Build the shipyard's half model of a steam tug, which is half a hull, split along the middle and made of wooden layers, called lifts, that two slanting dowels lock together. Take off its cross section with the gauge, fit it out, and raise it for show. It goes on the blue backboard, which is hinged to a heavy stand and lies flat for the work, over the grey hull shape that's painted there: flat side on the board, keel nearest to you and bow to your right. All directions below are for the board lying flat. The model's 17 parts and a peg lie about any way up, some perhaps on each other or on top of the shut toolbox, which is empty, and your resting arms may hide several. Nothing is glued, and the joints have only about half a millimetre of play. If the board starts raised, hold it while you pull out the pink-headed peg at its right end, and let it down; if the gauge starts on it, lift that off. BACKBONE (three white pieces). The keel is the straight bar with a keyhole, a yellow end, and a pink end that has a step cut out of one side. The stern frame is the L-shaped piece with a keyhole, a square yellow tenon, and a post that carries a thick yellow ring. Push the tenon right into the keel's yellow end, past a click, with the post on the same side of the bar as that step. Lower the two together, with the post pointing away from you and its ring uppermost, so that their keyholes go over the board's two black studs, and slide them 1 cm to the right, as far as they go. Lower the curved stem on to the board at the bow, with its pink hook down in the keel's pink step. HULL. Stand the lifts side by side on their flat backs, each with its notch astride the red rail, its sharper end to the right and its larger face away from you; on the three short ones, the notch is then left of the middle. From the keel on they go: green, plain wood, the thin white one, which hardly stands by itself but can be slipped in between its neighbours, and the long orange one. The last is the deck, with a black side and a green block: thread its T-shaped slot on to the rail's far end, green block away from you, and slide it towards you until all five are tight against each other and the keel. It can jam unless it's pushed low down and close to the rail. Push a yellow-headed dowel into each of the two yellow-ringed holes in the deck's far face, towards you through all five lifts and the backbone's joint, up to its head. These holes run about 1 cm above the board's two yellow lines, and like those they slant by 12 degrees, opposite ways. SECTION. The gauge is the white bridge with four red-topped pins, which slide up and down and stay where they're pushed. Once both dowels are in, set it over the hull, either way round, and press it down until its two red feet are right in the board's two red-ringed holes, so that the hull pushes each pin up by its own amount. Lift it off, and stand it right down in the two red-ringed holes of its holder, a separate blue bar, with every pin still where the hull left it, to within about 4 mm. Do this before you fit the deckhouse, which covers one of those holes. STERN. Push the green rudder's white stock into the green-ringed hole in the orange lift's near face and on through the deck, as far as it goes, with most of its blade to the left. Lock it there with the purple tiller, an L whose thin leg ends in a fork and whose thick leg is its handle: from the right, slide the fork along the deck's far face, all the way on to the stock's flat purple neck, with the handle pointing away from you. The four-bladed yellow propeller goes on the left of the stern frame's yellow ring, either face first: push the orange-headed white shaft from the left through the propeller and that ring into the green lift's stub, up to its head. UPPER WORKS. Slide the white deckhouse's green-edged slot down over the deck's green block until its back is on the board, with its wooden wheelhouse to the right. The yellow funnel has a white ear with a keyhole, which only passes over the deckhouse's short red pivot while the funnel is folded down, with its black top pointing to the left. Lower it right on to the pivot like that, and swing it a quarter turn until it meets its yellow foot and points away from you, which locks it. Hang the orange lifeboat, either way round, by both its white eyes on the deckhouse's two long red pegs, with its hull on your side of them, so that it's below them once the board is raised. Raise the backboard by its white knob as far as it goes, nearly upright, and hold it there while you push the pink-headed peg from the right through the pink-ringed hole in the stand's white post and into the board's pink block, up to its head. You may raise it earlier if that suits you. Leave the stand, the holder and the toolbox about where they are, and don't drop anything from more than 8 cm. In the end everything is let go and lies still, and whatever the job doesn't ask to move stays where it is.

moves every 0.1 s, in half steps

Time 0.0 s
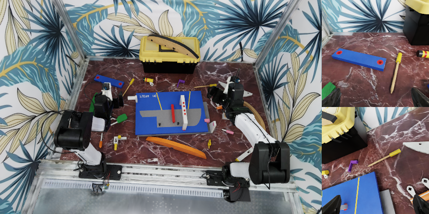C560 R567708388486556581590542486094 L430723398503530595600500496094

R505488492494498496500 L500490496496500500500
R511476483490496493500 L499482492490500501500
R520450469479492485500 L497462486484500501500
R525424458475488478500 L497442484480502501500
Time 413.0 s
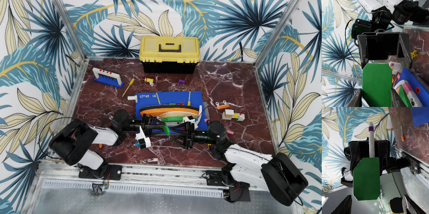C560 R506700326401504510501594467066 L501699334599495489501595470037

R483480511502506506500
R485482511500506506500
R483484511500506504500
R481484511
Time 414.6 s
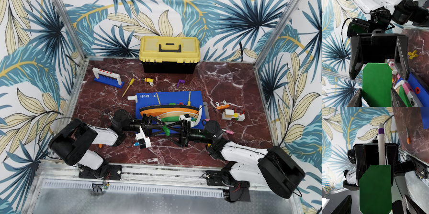C560 R502698328401502513498595468066 L501699334599495489501595470037

R500502500500500500460
R500502500500500500460
R500502500500500500460
R500504500500498500464
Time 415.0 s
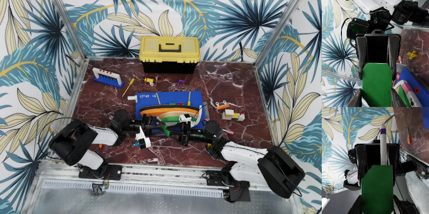C560 R502697328401501513497595468037 L501699334599496489501595469037

R500504498500498500464
R500504498500498500464
hold
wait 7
L500498500500500498514
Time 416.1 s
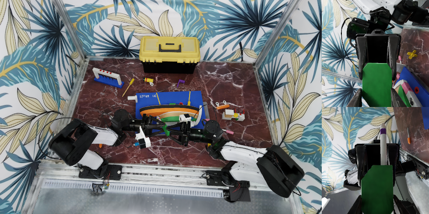C560 R502698328401501513497595468037 L501699334599496489500595469037

L500498500500500498510
L500498500500500498509
hold
hold
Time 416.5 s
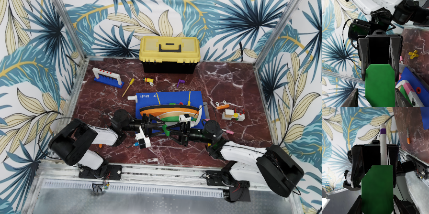C560 R501698328401502513497595468037 L501699334599495489502596471047

hold
L500504500
L500506500
L500506500
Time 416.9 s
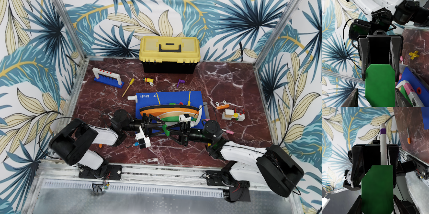C560 R501698328401501513497595468037 L501699334599495489502595470047

L500504500
L482504501
L462504502
R494510500503500490490 L434504508492494501500
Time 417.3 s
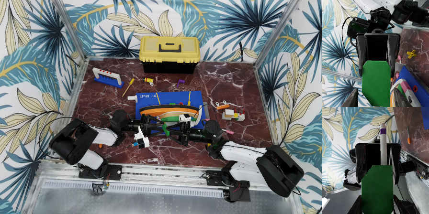C560 R501698328401501513497595468037 L498700335599496490501595468047

R488516501507502480490 L415496516488488499500
R476532504513502459490 L419486523468476498500
R464540508522504444490 L432482528450464497500
R459560515529506426490 L440484534436456496500
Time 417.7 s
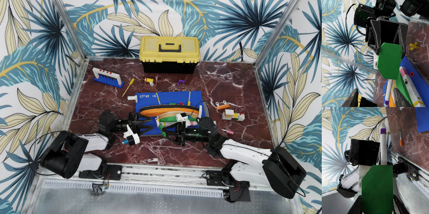C560 R496699327402515512512596476037 L486697338600493505509590457047

R459588517530510410490 L443496546422448499500
R465608520532512400490 L442512560412444500500
R473618524533514394490 L442524564404442502500
R482616525537514391490 L440534570400438502500
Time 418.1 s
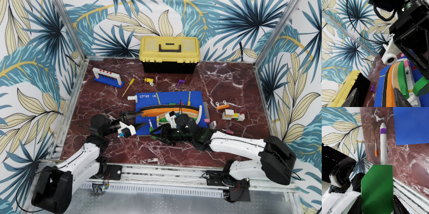C560 R485710328416551517550586490037 L477693344595496532525572435047

R488606527539514391490 L438530570400436502500
R492596529541514393490 L434528568402434502500
R498590530543514393490 L430530565402434502500
R512576529538512407490 L426530559404434502500
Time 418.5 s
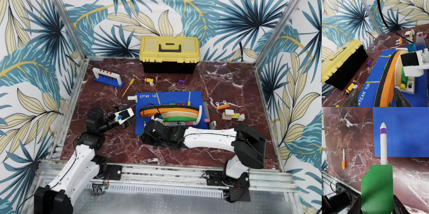C560 R475723329447579530583556501037 L469692354581514556547541422047

R524560527533510420490 L423522551410434500500
R534546524530510430490 L425520547412434500500
R525536522528508434490 L425518543414434500500
R521534521524506442490 L422518539416434501500
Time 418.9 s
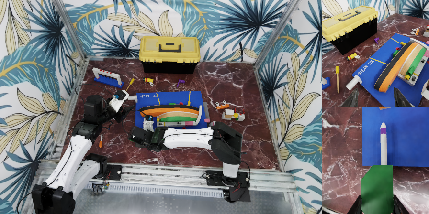C560 R473730331471587541595530504037 L460692363562540567571509430047

R524534523521504447490 L420514535418434501500
R530530526519504451490 L420510531418434501500
R526526526519504453490 L422510527418434501500
R526518528516502461490 L427508519426438501500
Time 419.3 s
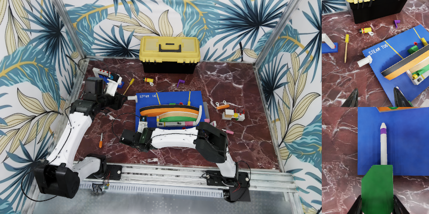C560 R471735334486587546599514504037 L450693372541567561589485457047

R528514528512502469490 L433506510432444502500
R533506522508502475490 L444508500442454502500
R531502520509502481490 L452506495450462501500
R529500516507502484490 L461504486462472502500
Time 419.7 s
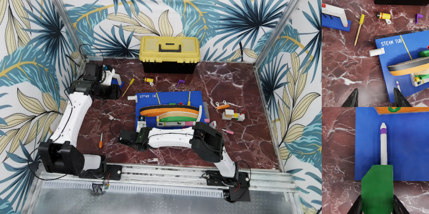C560 R472736336490587548599509505037 L444693376529583548596477483047

R527502514507502484490 L469500486472478502500
R527502512507502484490 L479498483484486501500
R527502510507502484490 L483496485490492503500
R523502509505502486490 L487494489494496502500
